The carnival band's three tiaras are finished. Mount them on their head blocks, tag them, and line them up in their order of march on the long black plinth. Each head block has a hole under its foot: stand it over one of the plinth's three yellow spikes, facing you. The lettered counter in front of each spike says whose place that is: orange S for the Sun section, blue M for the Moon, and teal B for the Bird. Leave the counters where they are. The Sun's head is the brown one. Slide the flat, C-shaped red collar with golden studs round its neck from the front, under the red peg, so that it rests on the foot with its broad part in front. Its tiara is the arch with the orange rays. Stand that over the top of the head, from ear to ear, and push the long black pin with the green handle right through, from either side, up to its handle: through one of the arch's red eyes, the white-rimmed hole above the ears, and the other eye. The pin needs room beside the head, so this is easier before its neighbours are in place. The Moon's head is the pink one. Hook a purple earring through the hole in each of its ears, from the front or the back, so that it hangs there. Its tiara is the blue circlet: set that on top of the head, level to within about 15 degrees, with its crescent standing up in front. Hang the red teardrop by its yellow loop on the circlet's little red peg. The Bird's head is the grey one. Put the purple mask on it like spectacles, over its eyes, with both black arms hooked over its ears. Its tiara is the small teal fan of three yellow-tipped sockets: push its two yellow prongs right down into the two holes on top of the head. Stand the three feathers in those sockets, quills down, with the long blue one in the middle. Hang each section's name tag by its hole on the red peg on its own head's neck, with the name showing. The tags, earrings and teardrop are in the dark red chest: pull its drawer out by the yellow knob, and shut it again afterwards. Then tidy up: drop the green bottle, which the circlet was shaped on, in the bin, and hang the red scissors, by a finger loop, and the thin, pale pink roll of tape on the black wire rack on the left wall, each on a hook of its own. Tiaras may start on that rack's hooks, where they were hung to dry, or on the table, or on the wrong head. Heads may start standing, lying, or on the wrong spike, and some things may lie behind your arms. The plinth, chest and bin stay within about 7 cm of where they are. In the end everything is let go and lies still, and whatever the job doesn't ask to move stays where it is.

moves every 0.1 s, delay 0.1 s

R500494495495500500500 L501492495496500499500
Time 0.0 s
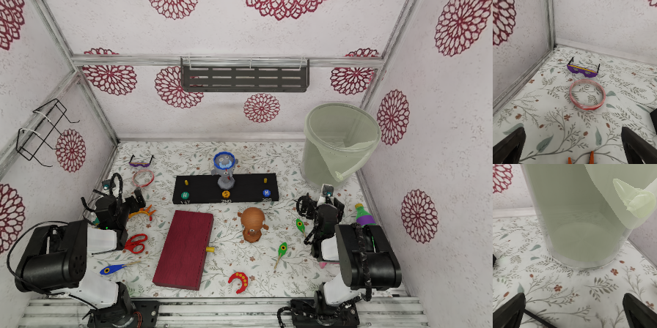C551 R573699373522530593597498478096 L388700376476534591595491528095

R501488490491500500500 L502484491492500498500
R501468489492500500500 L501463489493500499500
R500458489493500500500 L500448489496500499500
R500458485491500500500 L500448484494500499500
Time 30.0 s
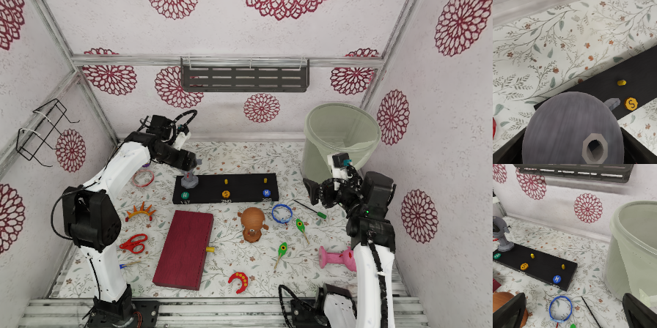C551 R555645357462534586592502540095 L443680397530586542590490457083

L501470497511510497490
L501472497510508497490
L502474497509506497490
L501475498509505498490
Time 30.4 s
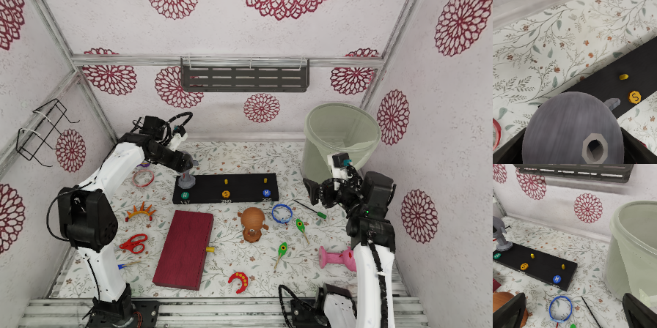C551 R555645357462534586592502540095 L440681397533585542587490452083

L500477498508504498490
L499479497508504498490
L499480497507503499490
L501478496507503499490
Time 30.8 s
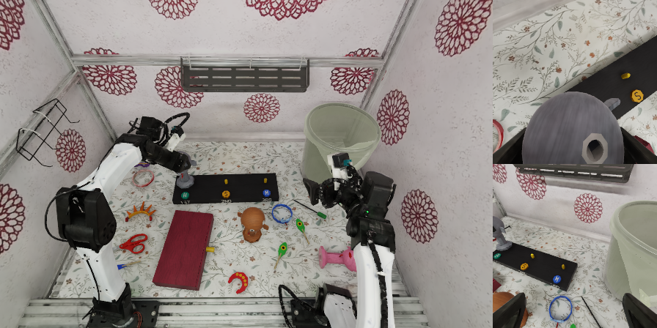C551 R555645357462534586592502540095 L439681397535584543586489451083

L503477495506503499490
L503478495506503499490
L504477495506503499490
L504477495506502499490
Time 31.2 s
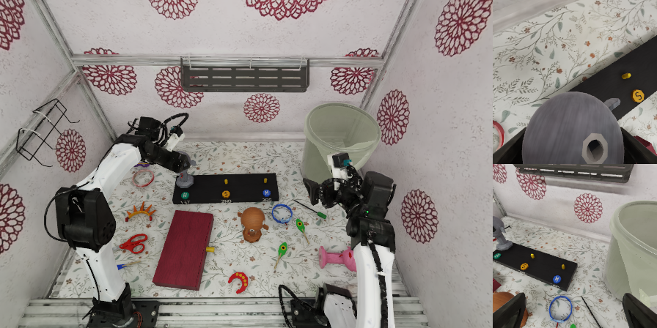C551 R555645357462534586592502540095 L438681397535583543586489450083

L504478495506502500490
L504478495506502499490
L504482498505502499490
L504489499503501500490
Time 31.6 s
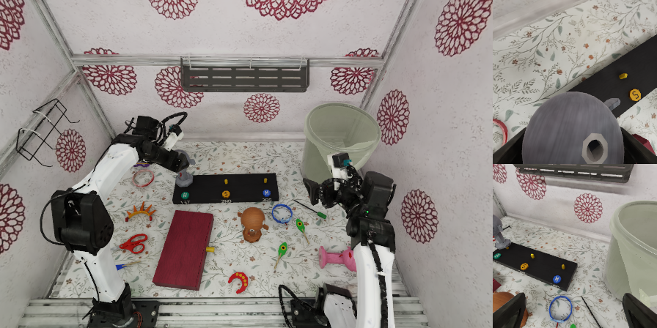C551 R555645357462534586592502540095 L438676396536581546585492449083

L503498501
L502502502
L502502502
L502502502
L502502502
L501501502
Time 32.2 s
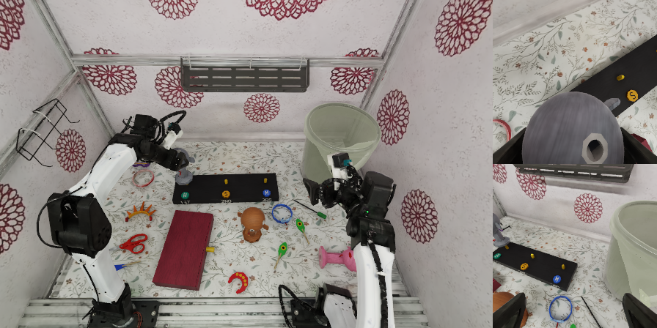C551 R555645357462534586592502540095 L439675396536581547585492448083

L500502502
L500502502
L500501502
L500501502
L500501502
L500505501500502500490
L500508501501504501490
L500509500501505501490
L501511500501504500490
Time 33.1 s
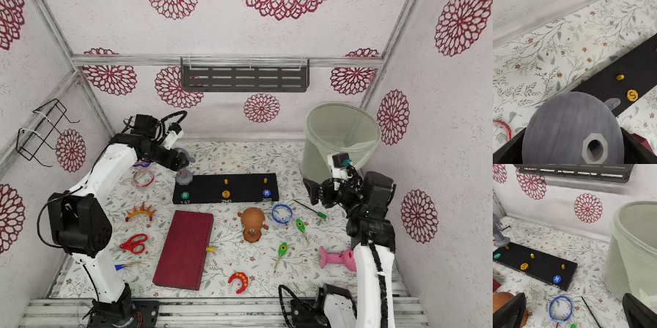C551 R555645357462534586592502540095 L439675396536581547584494446083

L503515499
L503517499
L502514499
L502509499
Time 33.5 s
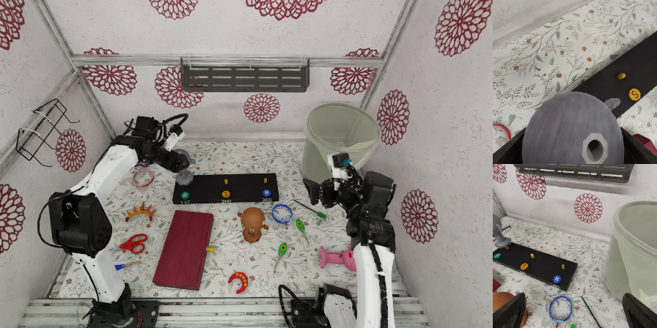C551 R555645357462534586592502540095 L439677396536581547584494445083

L502508499
L502509498
L502509498
L502509497
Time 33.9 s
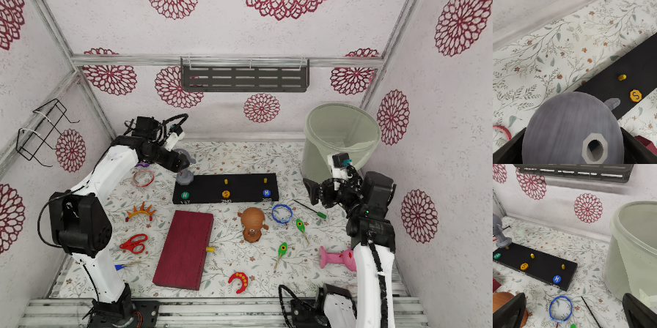C551 R555645357462534586592502540095 L439678397537580547584494445083

L501507497
L501504499
hold
hold
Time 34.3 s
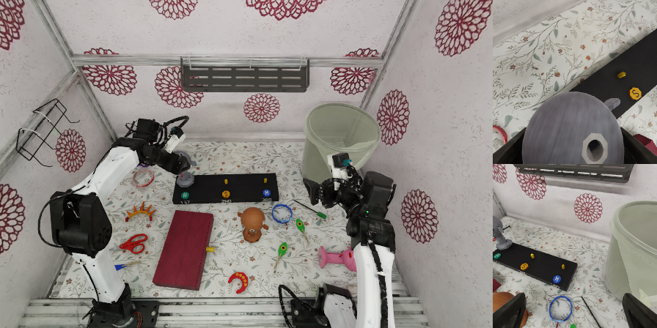C551 R555645357462534586592502540095 L439679396537580546583493445083

hold
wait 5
L499502501
L498504502501499500490
L498506502
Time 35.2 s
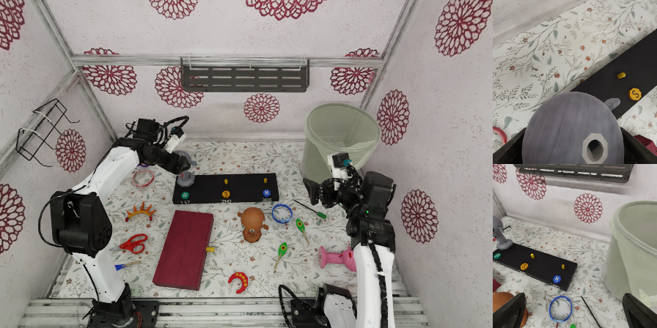C551 R555645357462534586592502540095 L440680396538580546583493444083

L498508502
L498507502502499501490
L498506503
L498505503
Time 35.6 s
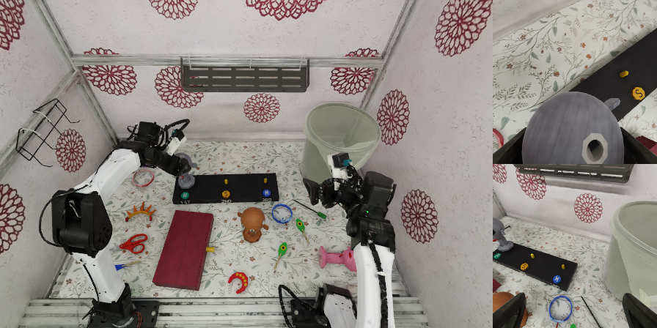C551 R555645357462534586592502540095 L440684396538581546583493444083

L498503502
L498503502
L498505501501499501490
L498505501
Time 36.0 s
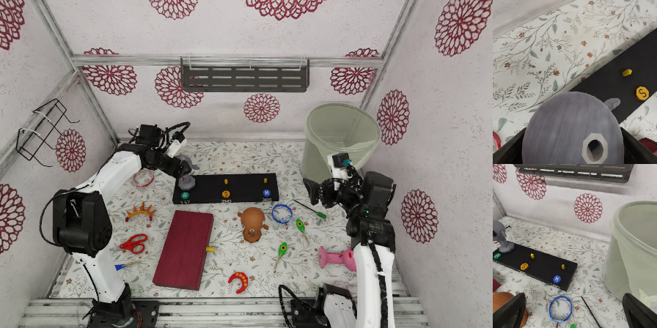C551 R555645357462534586592502540095 L439686396537580546583493444083

L498503501
L497501501
L497501501
L497501501
L498501501
L498501501
L498501501
L497501501
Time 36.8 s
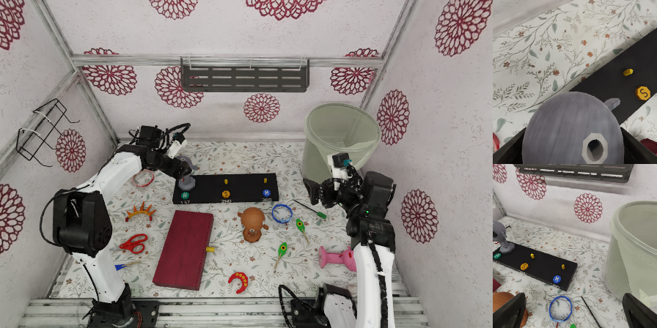C551 R555645357462534586592502540095 L440686396538580546583493444083

L498501501
L498501501
L498501501
L498501501
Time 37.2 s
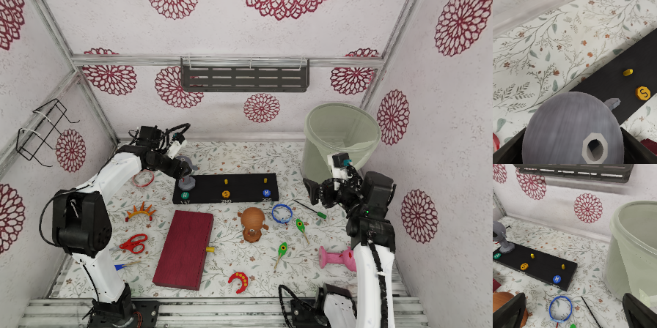C551 R555645357462534586592502540095 L440686396538580547583494444083

L498501501
L498501501500500501514
L498501501499500501513
L499501500499500500510
L501502496
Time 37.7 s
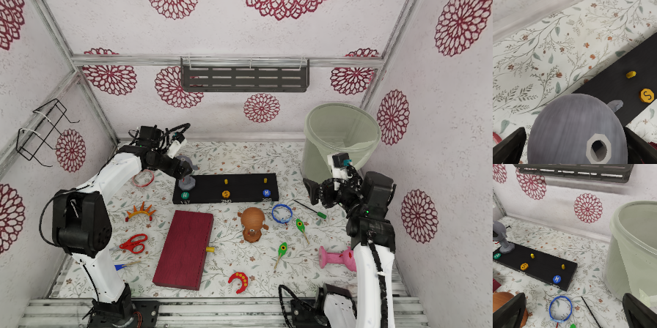C551 R555645357462534586592502540095 L439686397537579549583496445094

L501502496497500500500
L501502496497501500500
L500502496497500500500
L500501497
L501500498
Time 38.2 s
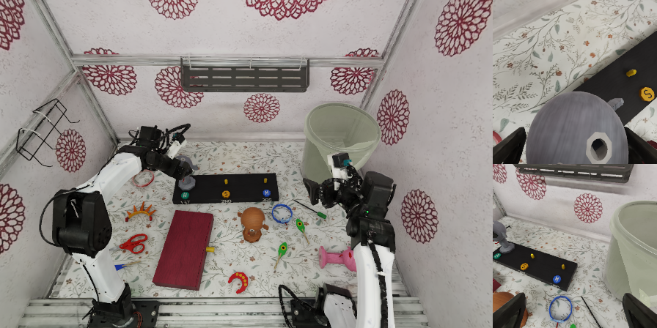C551 R555645357462534586592502540095 L439687396536580547583495445094

hold
hold
hold
hold
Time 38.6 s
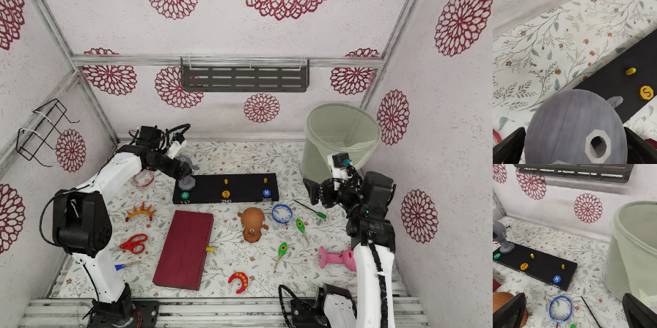C551 R555645357462534586592502540095 L439686396536581547583495445094

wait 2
R493512493495503500500 L498495496
R485524487489506500500 L495490491499501499500
R484527485487507501500 L495489490
R482534481485507502500 L494483488
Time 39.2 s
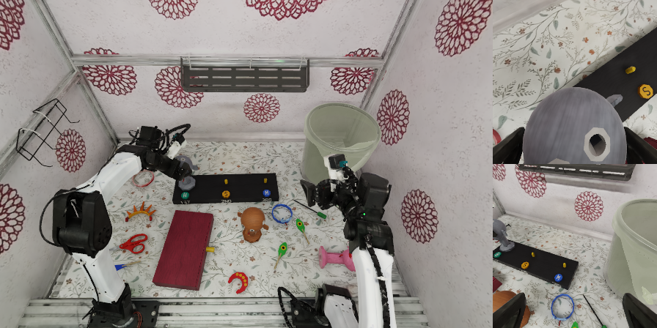C551 R550646354462537585592502540095 L439687395536582545583494445094

R483538481485509502500 L493477488
R480540479485508502500 L493472487
R479537477486508502500 L491462484506500498500
R481534478487509502500 L489455481509500497500
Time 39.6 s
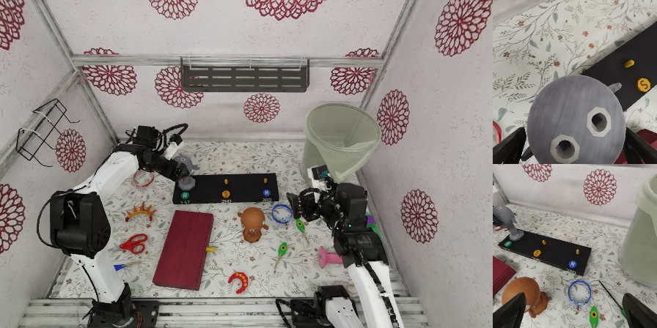C551 R541654348463546581592507538095 L436685393536583544583492445094

R481532478488509501500 L487453478510499496500
R481533480488509501500 L485457472511499495500
R481532481489509501500 L485464468512498494500
R480531482489509502500 L484467467513497494500
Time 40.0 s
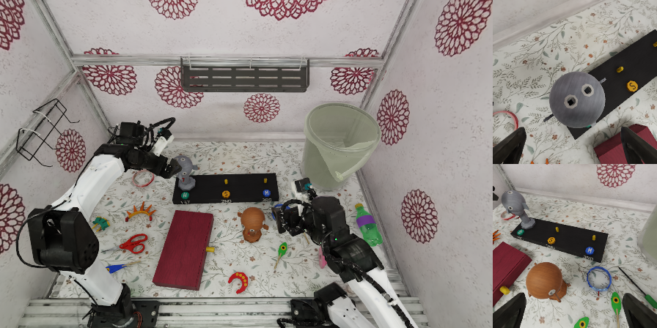C551 R530662339461553575592512538095 L431672386537576553585495448094

R490524489492509501500 L490472478512498495500
R489525494492508501500 L491470481514498494500
R484529495492506500500 L490473479515498493500
R474534492491502500500 L487475471515496492500
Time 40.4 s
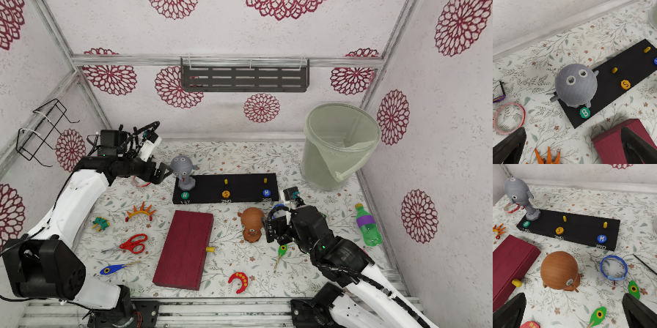C551 R523668335462559571592517535095 L427665378538569561587496450094

R480526494493502501500 L491475478514497494500
R486520500496503501500 L492470478516498493500
R488517503497503500500 L491472476516497493500
R487519503498501499500 L487476471515496492500
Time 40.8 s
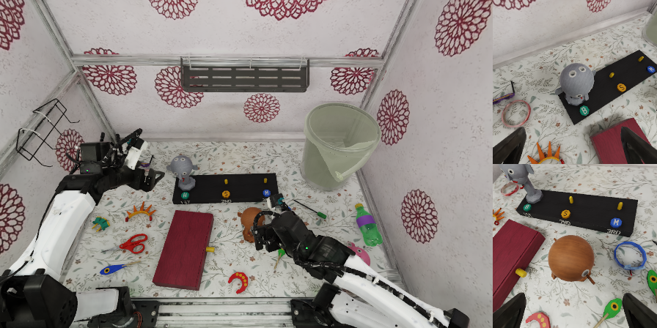C551 R517675333462565565592518535095 L422659370539559571589497454094

R491515502 L489473471516497493500
R496510502 L491473477516498494500
R499504502 L494479481514499495500
R500501502 L495484485511499495500
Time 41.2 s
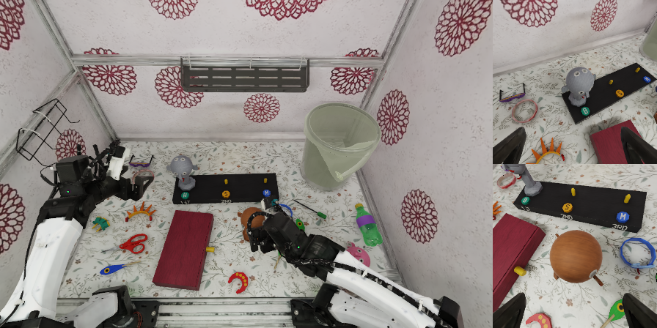C551 R514679333462568563592518535095 L418652361537547580591498459094

R500502501 L497487487509500496500
R500503501 L498489491508500497500
R501503501 L499491492507500498500
R501502501 L498493493507500498500
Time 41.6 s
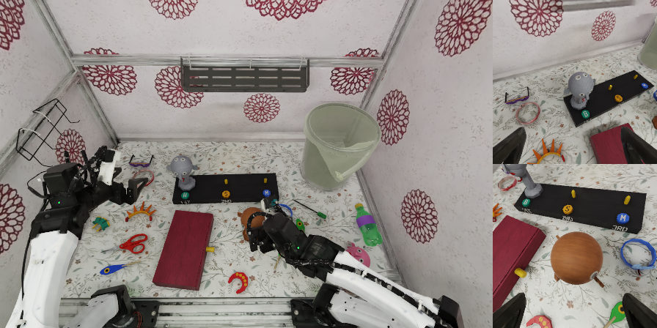C551 R514680333463567564592518535095 L416650358537541583592497460094

L497493493507499498500
L497493492507499498500
L497492492507499499500
L498493494506499499500
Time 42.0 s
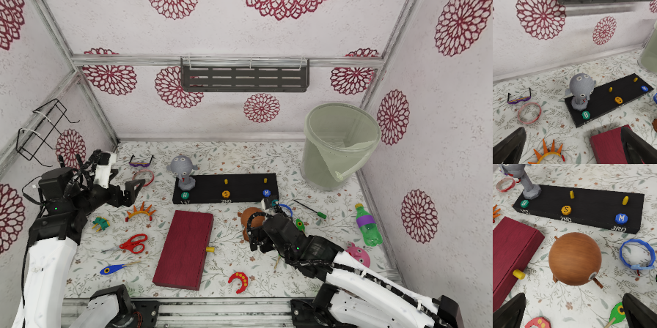C551 R514680334463567565592518534095 L415649356536538585593497463094

L499495496505500500500
L501497498504500500500
L501498499504501500500
L501498499504501500500
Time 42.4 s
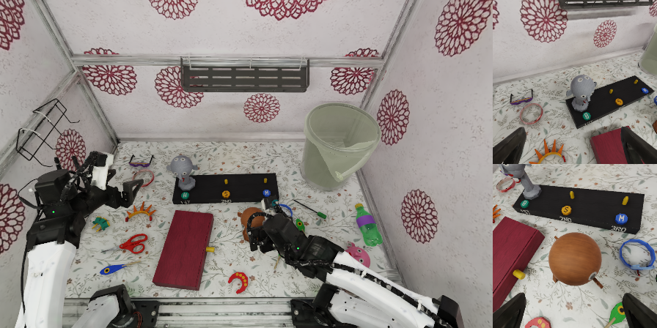C551 R514680334463567565592518534095 L414648355535537586593497463094

L501498499504501500500
L501497499504500500500
L500496500
L500497500
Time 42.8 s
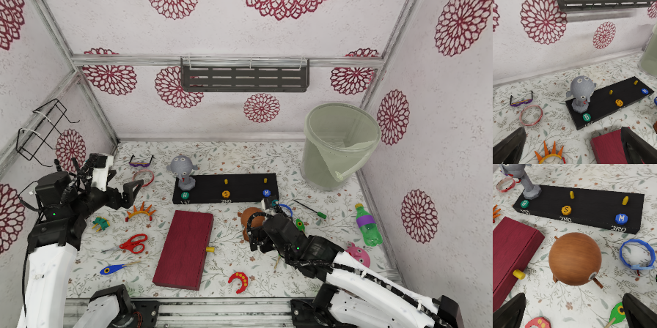C551 R514680334463567565592518534095 L415648355536534587593498463094

hold
hold
hold
hold
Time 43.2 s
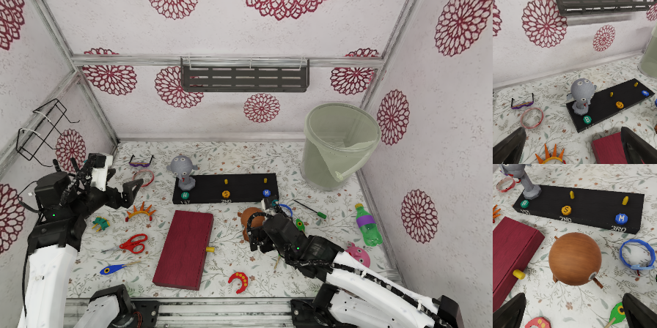C551 R514680334463567565592518534095 L415647355536533587593498463094

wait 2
R493505509501498502500
R485510519502497503500
R482517525502497503500
R482517526502497502500
R484512521502497503500
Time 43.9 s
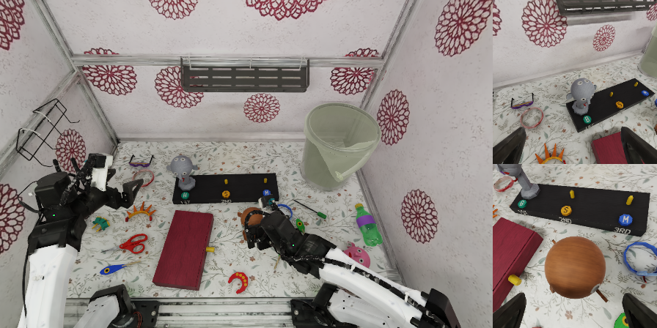C551 R512687339464568564592517534095 L415647355536533587593498463094

R486505518503497504500
R488503516503498503500
R491505514502498502500
R493504511
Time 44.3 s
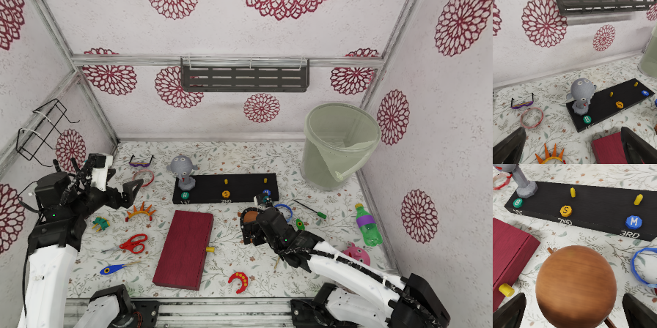C551 R509690343462567564592518536095 L415647355536533587593498463094

R495504509501499501500
R495505508
R496507507499499500500
R497508507
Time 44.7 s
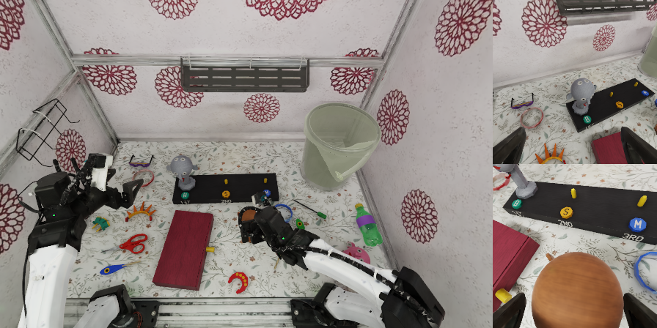C551 R508692345462567564592518536095 L415647355536533587593498463094

R498506506
R498503505
R498501504
R498500504
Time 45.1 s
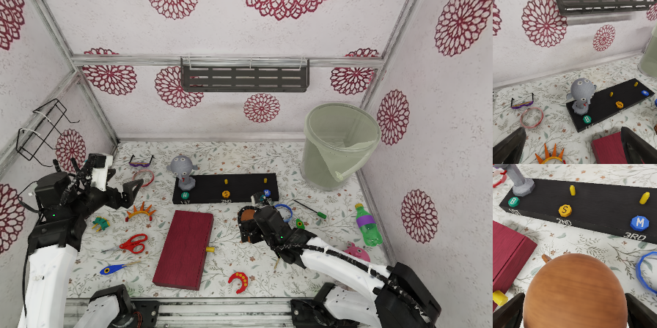C551 R508693345462567564592518536095 L415647355536533587593498463094

R499501503
R499500502500500500477
R499499501500500500477
R499499501500500500487
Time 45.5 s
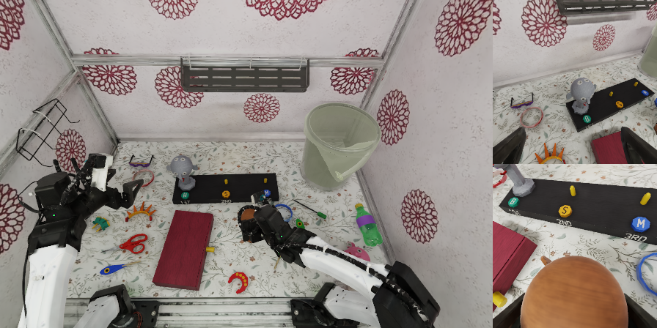C551 R507693346461567563591518536083 L415647355536534587593498463094

R500500501500500500490
R500500501500500500490
R500499501500500500490
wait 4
R501489498499500498490
R503479496497500497490
R498463500498496498490
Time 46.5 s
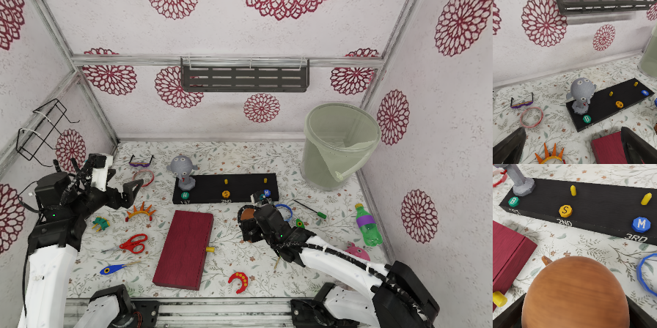C551 R508693346463569562592517536084 L415647355536534587593498463094

R492450506501493501490
R481444523503488503490
R474447535504483503490
R471464540503482502490
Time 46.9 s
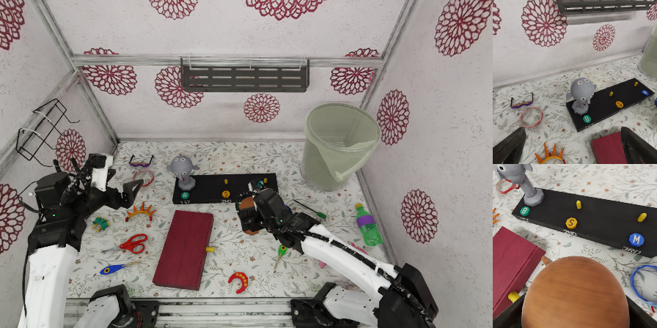C551 R504678353458569559589518542084 L415647355536534587593498463094

R472476537503483502490
R473482531503483502490
R473482532503484502490
R472479535504485503490
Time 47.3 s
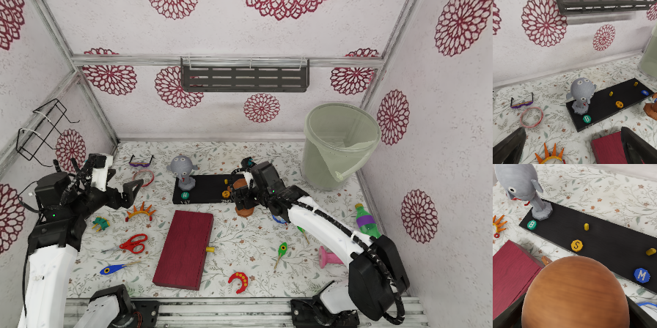C551 R498677367452571552583518552084 L415647355536534587593498463094

R473479534504486503490
R474480534503485503490
R474482533503485503490
R475483532503485503490
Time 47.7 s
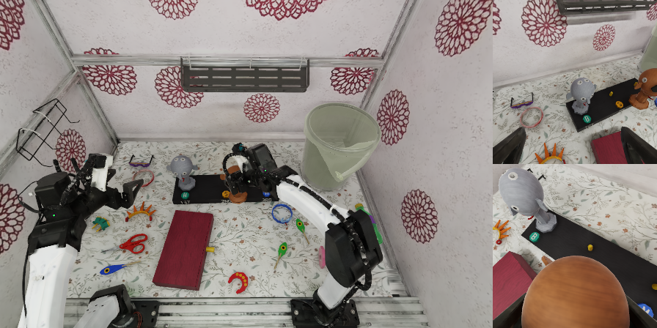C551 R491675381447570547577518561084 L415647355536534587593498463094

R476485529503486503490
R478487524502487503490
R480488520502488503490
R483488515502489503490
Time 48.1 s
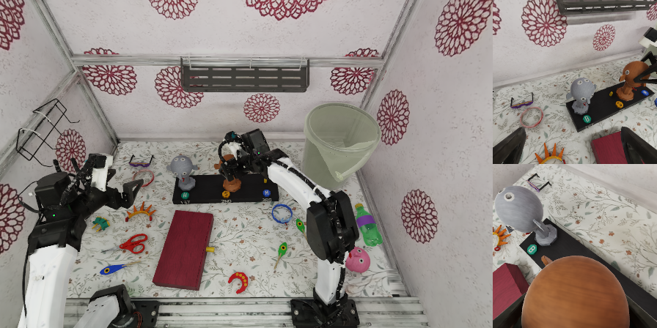C551 R485675392442570542571518568084 L415647355536534587593498463094

R486487510502491503490
R488488506502492503490
R490489504502494503490
R491490504502494504490
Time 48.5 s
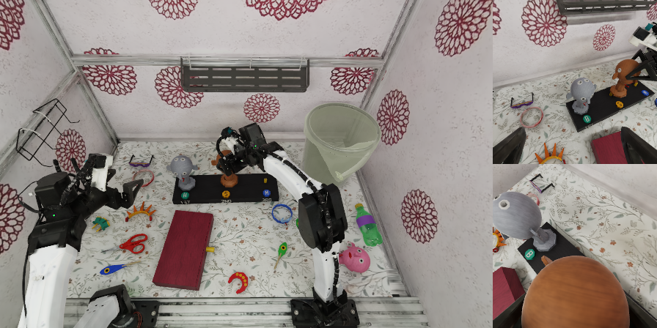C551 R483676396440570539567518572084 L415647355536534587593498463094

R491490504502495504490
R491489504502496504490
R491488505503496504490
R491487504503496504490
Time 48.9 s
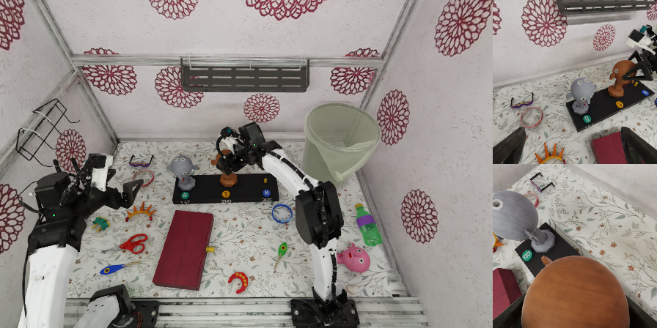C551 R482678399439570538566518573084 L415647355536534587593498463094

R492486502503496504490
R493485500503496504490
R493483499503497504490
R493483498503497504490
